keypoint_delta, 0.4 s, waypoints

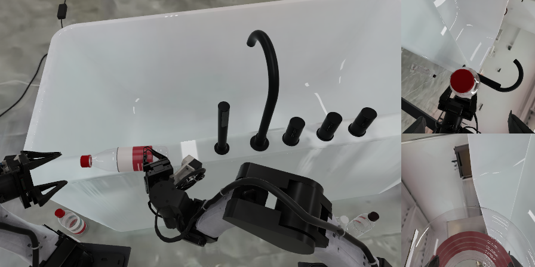R -158 637 360, -45 11 89, -9 98 -16, 58. L -358 587 304, 72 37 59, 6 -88 48, 74. Camera 1285, -3 83 56, 100 4 0

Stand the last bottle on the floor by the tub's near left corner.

R500500500499510498501490502 L553529538497498505499505499
